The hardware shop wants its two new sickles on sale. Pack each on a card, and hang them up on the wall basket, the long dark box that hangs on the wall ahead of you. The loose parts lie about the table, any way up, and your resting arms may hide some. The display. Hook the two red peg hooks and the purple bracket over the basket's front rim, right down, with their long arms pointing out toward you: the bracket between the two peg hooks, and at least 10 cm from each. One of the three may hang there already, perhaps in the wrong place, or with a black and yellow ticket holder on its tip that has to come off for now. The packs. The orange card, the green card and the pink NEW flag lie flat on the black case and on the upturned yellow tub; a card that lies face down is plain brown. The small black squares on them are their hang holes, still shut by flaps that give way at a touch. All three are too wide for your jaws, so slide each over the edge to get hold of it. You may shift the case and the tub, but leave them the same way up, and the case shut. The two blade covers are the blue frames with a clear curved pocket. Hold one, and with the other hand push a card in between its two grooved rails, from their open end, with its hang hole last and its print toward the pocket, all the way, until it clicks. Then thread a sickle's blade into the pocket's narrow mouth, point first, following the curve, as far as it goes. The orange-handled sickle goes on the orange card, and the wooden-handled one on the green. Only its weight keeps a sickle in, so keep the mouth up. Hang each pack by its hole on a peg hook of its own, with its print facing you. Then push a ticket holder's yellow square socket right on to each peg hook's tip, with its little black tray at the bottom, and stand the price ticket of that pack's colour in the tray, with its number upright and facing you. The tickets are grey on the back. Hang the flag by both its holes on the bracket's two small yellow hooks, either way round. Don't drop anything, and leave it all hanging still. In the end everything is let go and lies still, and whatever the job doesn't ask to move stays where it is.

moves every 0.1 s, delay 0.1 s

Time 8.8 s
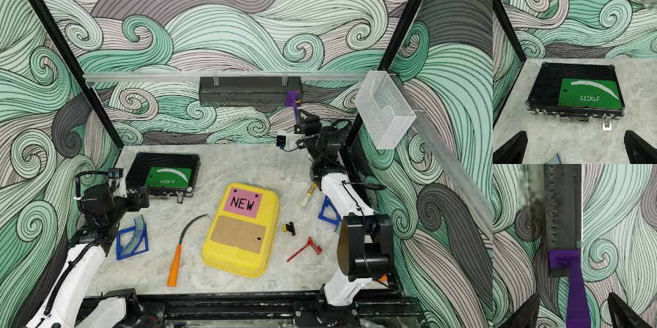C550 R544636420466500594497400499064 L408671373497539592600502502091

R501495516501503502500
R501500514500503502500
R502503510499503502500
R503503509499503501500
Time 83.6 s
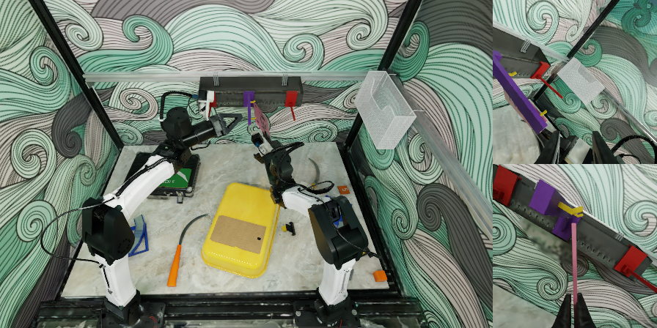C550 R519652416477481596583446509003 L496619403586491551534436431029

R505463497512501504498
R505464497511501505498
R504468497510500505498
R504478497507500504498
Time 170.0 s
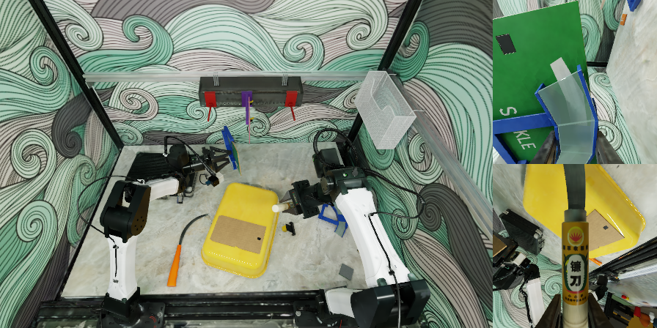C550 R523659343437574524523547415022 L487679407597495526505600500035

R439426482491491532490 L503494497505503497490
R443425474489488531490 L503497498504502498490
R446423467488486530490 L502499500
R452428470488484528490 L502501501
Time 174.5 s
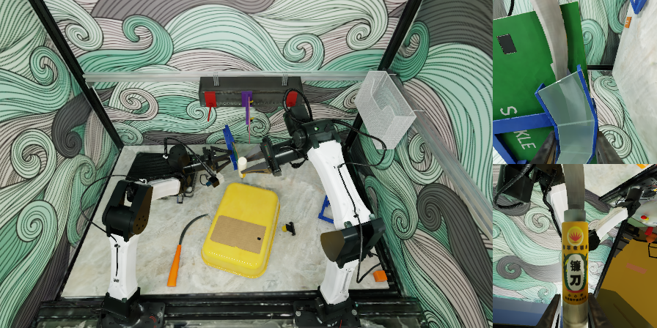C550 R497629355407535492522539411022 L488678407597492523507600504035

R480503525494500499490
R484514524499500500490
R489524520506500502490
R496531512515499504490
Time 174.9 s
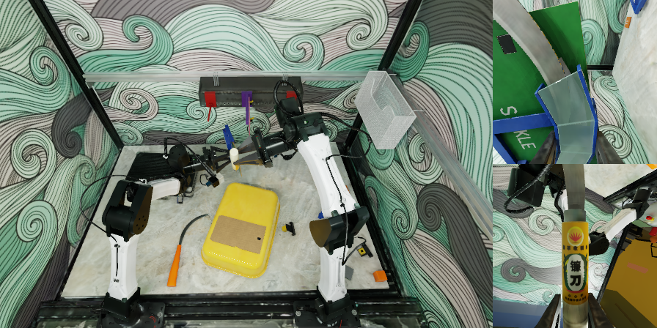C550 R491633364407535492522538410022 L488678406597492523507600504035

R501529506523499506490
R503528502526500507490 L499497501
R503529505528500507490 L499496501
R501531509528499507490 L500496500
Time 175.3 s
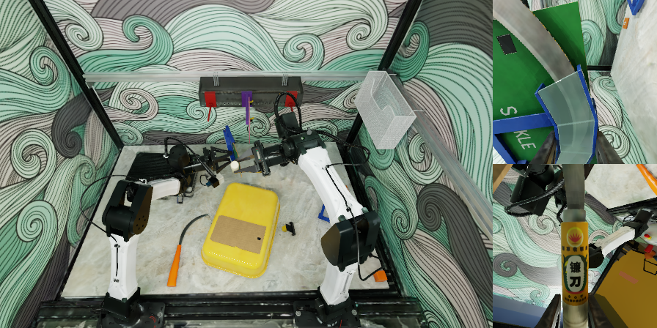C550 R492643363405530497521559422022 L488678406597493522507600504035

R501533513528499507490 L500497500
R501533515529499508490 L500497500
R501532515530500508490 L500497500
R500530518529501507490 L501497500
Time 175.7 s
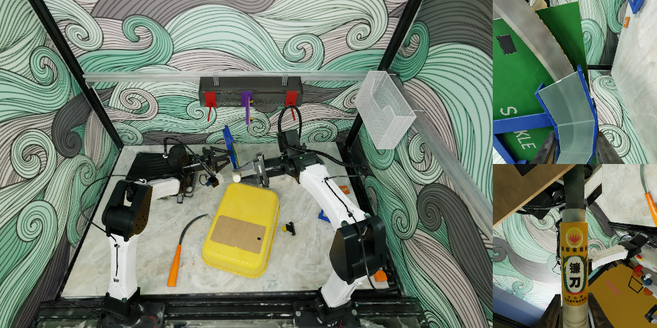C550 R492655365403522501517578440022 L487678407597492523507600504035

R500526519527502506490 L501498499
R500520518522502505490 L502498499
R500516518519502504490 L502499499
R499514518517502503490 L502500499
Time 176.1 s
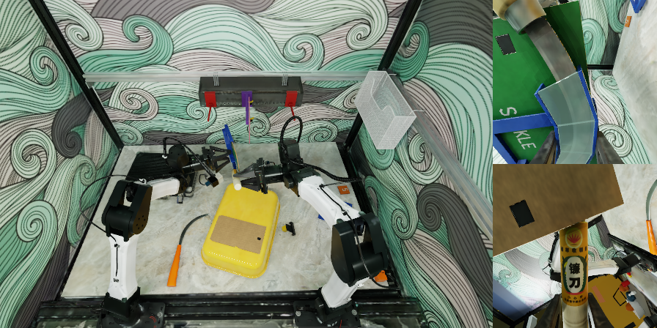C550 R492662367401516504512589456022 L487677407597491523508600505035

R499513517516502503490 L502502499
R500512515515502503490 L502502499
R499509515513502502490 L502502499
R498506516511502501490 L502503499
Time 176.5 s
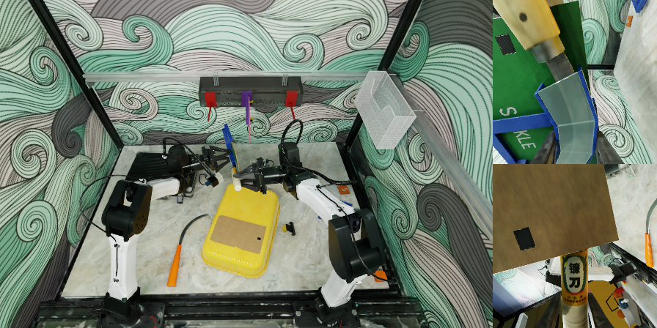C550 R491665370401513506510593464022 L487677407597491523508600506035

R498504517509501501490 L501502500
R499502515508501501490 L501502500
R499500512507501501490 L501502500
R498500510507502501490 L502501499
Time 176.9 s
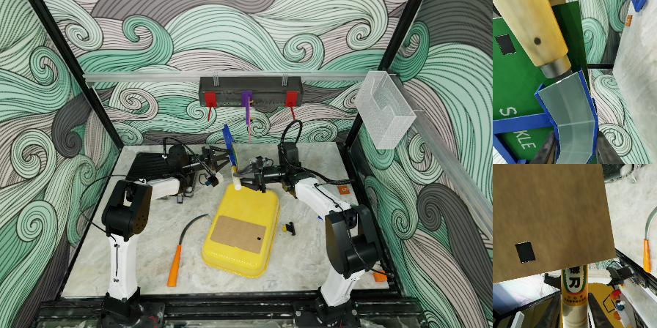C550 R491666372401512505510594466022 L487677407597492524508600504035

R498499510507502500490 L502500498
R498499510507502500490 L501501498
R499500510507502500490 L501501498
R499499509506502501490 L501501498
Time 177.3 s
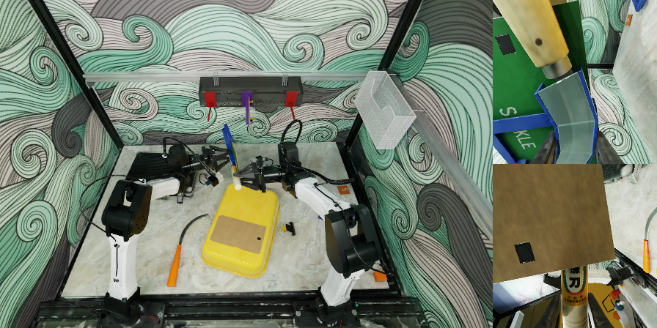C550 R491667373401512505509594467022 L487677408597492524508600504035

R499498508506502500490 L502501498
R499498507505502500490 L503501497
R499497506504503500490 L503501496
R500497506504503500490 L503501496
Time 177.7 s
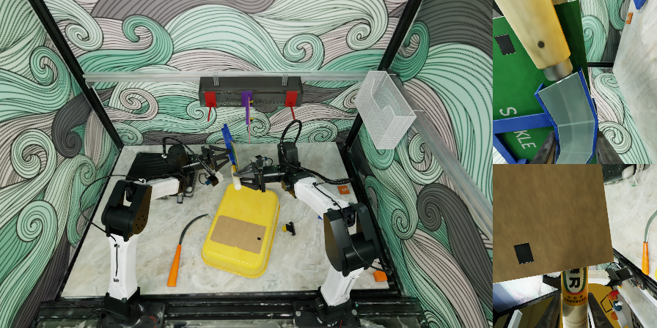C550 R491667373401511505509595469022 L486677408596492525508600504035

R501498502504503500490 L503501496
R502499498504503500490 L503501496
R502499498504503500530 L503501496
R502499498503503500530 L503501496
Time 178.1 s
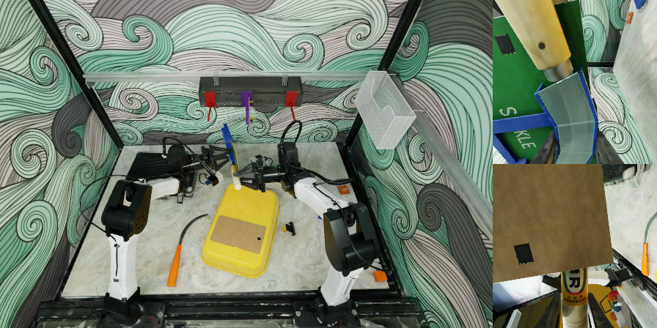C550 R491667374401511506509595471026 L487677408597491525508600504035

R502498498501502500524 L502501497
R502499493 L496501502
R502501491497499500500 L490501507500497500490
R502501490496499499500 L491501507500497500490
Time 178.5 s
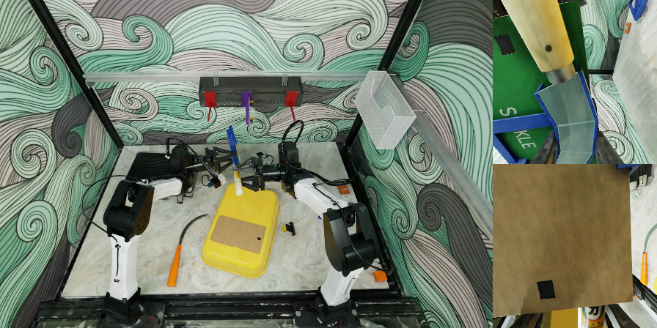C550 R491667376401511510508597475051 L490677405598492520508600504035

R502500490496499500500 L492501506500497500490
R502498491497499500500 L493501505500497500490
R518496493 L496501504
R534495495 L498501502
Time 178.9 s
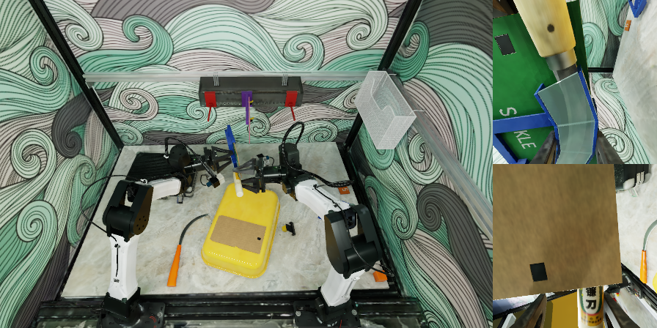C550 R492667374401511510508596474051 L489677406597492521507600505035

R542498499504503496500 L498500500494494494490
R542499501512507493500 L496499500489489488490
R533501502520510489500 L494497500485484482490
R528503505525513486500 L493488501484482478490
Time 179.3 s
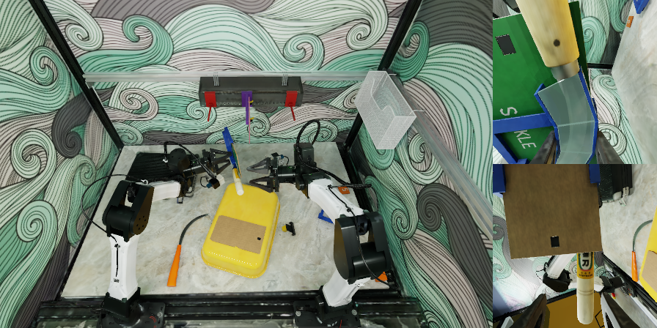C550 R505665375403515519511598481051 L486681406595489531513599496035

R530510509527516482500 L495480500485481475490
R533515512526518479500 L496475499486481474490
R537516514526519477500 L494472499487480473490
R540515514526519475500 L491469500487479473490
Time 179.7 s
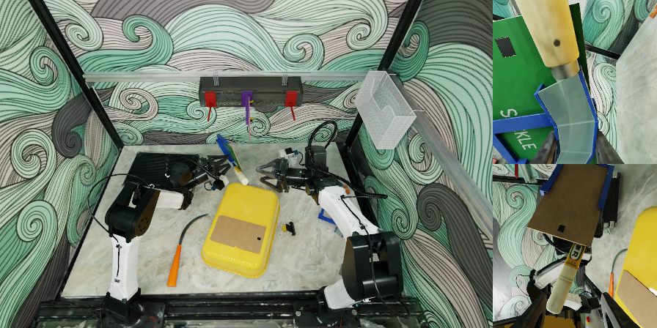C550 R514665376411522539526596506051 L487683406584481551532593482035

R543514513525519474500 L488467500488479473490
R545514512524519472500 L487467500488479472490
R547514510522519470500 L486469500488478472490
R549514508521519469500 L486473499487478472490
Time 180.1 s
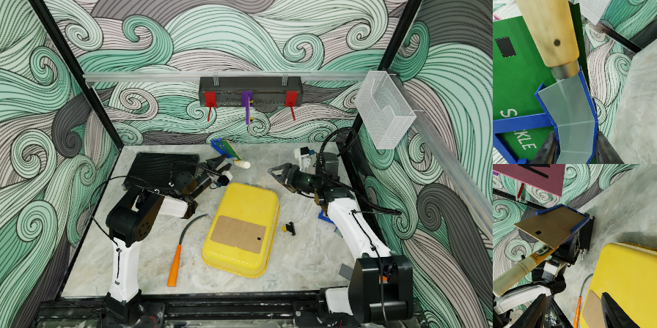C550 R527667378426529561551583523051 L486679407567475570554581477035

R552514505519519468500 L486475498487478472490
R554514503518519467500 L485476498487479472490
R555512501516518465500 L484478499487479472490
R556511499514518464500 L483482499485479473490
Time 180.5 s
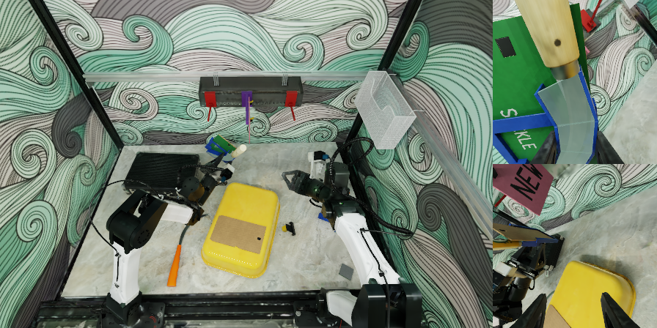C550 R542668377448534579577558526051 L485674407545474585574564480035

R557510495512518463500 L484486499484479473490
R558511491509519463500 L485488498484479474490
R559512487506519462500 L486489498484479474490
R560511485504519462500 L487487498484479474490
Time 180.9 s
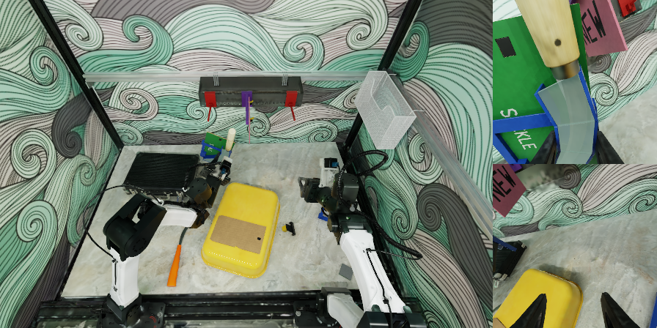C550 R557668373475535590595525517051 L481673407521483596589544488035

R544510490501514472500 L488482505486480475490
R527509495499509483500 L489479509488481476490
R513508500498505491500 L490477521493486482490
R508509501497503495500 L492480529496491488490
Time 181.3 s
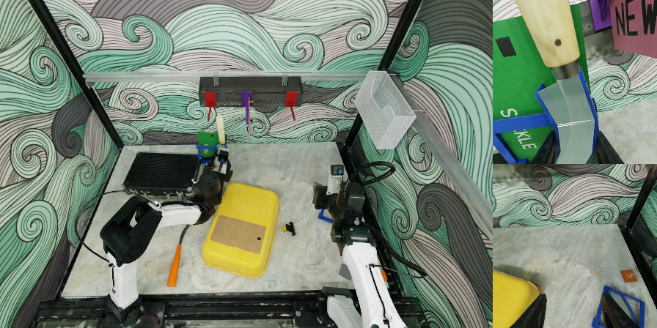C550 R567669370492535593600503507051 L478669412500494600597525501035

R505507502498502497500 L495485522498496493490
R504505502 L498496514499498496490
R503505502 L501509506497499499490
R502505502 L505511503
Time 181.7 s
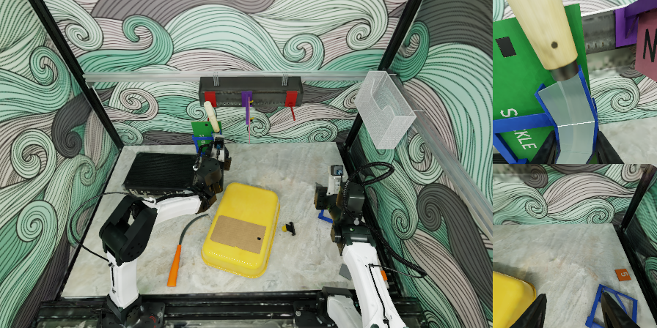C550 R568670370494536593600500506051 L476663416496494600598520505035

R501504501 L505508502
L505505502
L504503502
L503499502
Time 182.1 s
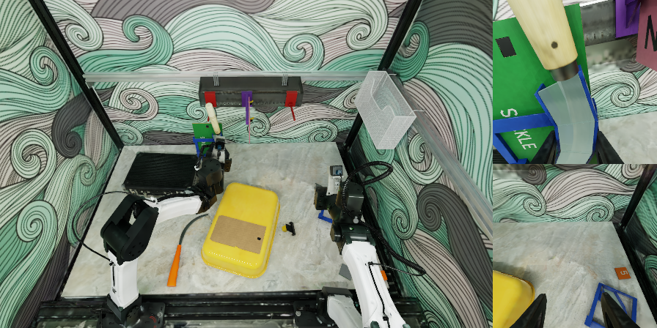C550 R568671370495537593600500506051 L477666417496496600598520504035

L501496501
L501495500
L500497500
L500498500
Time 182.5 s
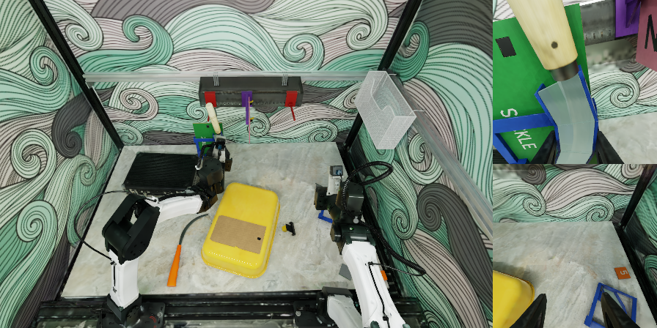C550 R568671371495537593600500506051 L477665417496496600598519504035

L500498500
L500498500
L500498500
L500498500
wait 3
L500498502
L501496505499500499490
L501496506
L501500507498500499490
L501506508496501500490
L501510508495501501490
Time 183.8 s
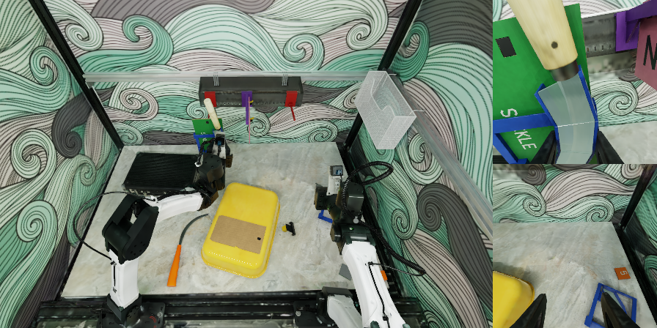C550 R568671371495537593600500506051 L478660419496493600599516505035

L500511506495501502490
L499511504495501502490
L500511503496501502490
L500510502497501502490
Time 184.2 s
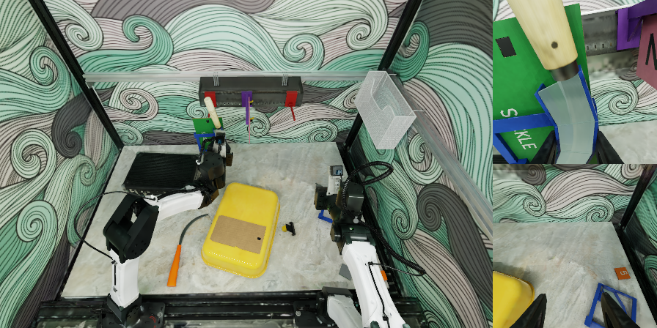C550 R568671371495537593600500506051 L478661420496496600599516505035

L500508502497501502490
L500508502497501502490
L500507502
L500505502
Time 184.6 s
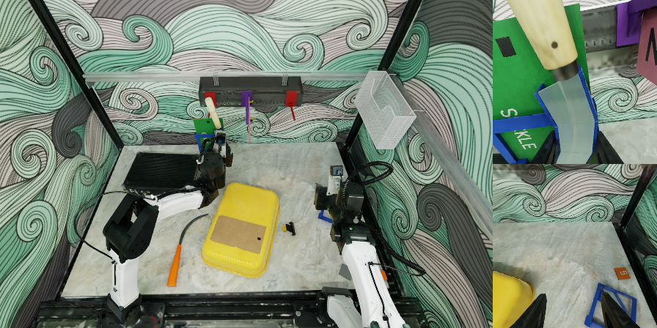C550 R568671371495537593600500506051 L478663420497497600598517504035

L500503501
hold
hold
hold
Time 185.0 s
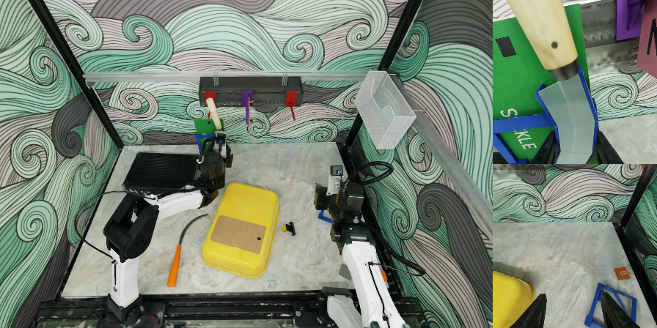C550 R568671371495537593600500506051 L478664421497499600598518503035

L499499501
L500499502
L500499503
L500499504
L499500504
L499501504
L499502504
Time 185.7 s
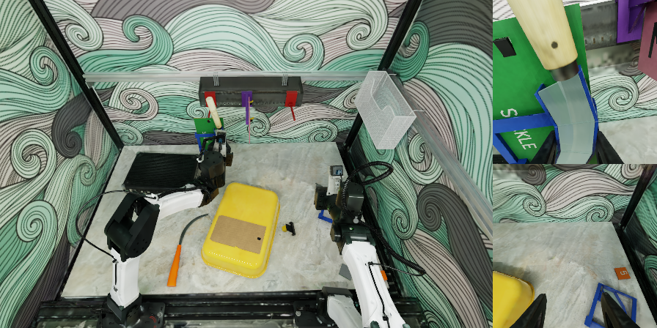C550 R568671371495537593600500506051 L478663422497498600598518503035

L500502504
L501502504
L501501504
L500501505
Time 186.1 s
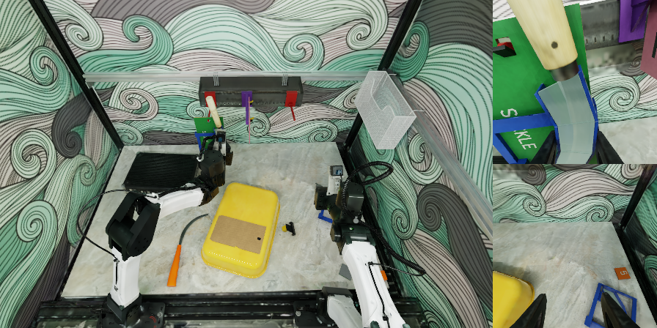C550 R568671371495537593600500506051 L478663423497498600598518504035

L500502506
L500502507
L500503507
L500503508
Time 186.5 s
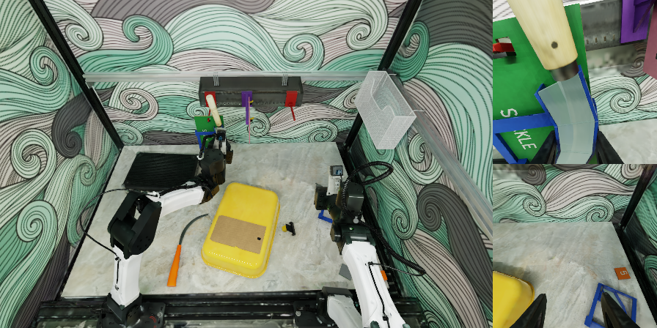C550 R568671371495537593600500506051 L478663425497498600598517504035

L500502508501500500490
L500502507
L500502507
L500500507
